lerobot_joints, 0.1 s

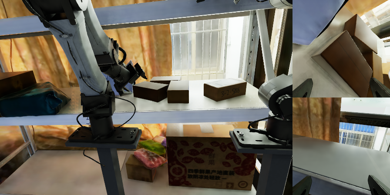R joints 86 29 35 21 66 -33, 163 -83 392, 93 31 18, 28 -95 15, 92. L joints 7 66 20 3 27 -30, 296 189 72, 70 -38 -60, 14 -76 64, 92. Camera -414 5 278, 92 20 -34, 17 -98 -9
{"right_j1.pos": 86.2, "right_j2.pos": 29.4, "right_j3.pos": 34.6, "right_j4.pos": 20.7, "right_j5.pos": 65.7, "right_j6.pos": -32.9, "right_grip.pos": 100, "left_j1.pos": 7.0, "left_j2.pos": 65.6, "left_j3.pos": 19.6, "left_j4.pos": 3.3, "left_j5.pos": 27.1, "left_j6.pos": -30.0, "left_grip.pos": 100}

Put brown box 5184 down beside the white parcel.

{"right_j1.pos": 99.3, "right_j2.pos": 36.9, "right_j3.pos": 36.4, "right_j4.pos": 8.8, "right_j5.pos": 77.1, "right_j6.pos": -13.2, "right_grip.pos": 100, "left_j1.pos": 7.0, "left_j2.pos": 65.6, "left_j3.pos": 19.6, "left_j4.pos": 3.3, "left_j5.pos": 27.1, "left_j6.pos": -30.0, "left_grip.pos": 100}
